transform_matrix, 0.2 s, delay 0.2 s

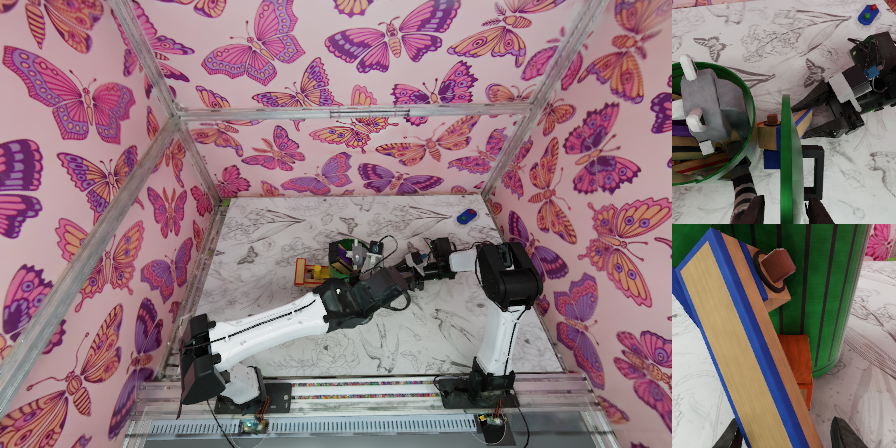R 334 -117 53, -2 99 -17, 100 2 -1, 50. L 231 -29 237, 69 -32 -65, -32 -94 11, 26. Camera -105 73 888, 62 0 -78, -2 -100 -1
right matrix: 0.007 1.000 -0.019 0.334 0.171 0.018 0.985 -0.117 0.985 -0.010 -0.171 0.053; gripper: 0.050
left matrix: 0.643 -0.324 0.695 0.231 -0.131 -0.939 -0.317 -0.029 0.755 0.112 -0.646 0.237; gripper: 0.026

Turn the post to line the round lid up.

right matrix: 0.010 1.000 -0.020 0.334 0.169 0.018 0.985 -0.117 0.986 -0.013 -0.169 0.053
left matrix: 0.642 -0.325 0.695 0.231 -0.131 -0.939 -0.318 -0.030 0.756 0.113 -0.645 0.237; gripper: 0.000
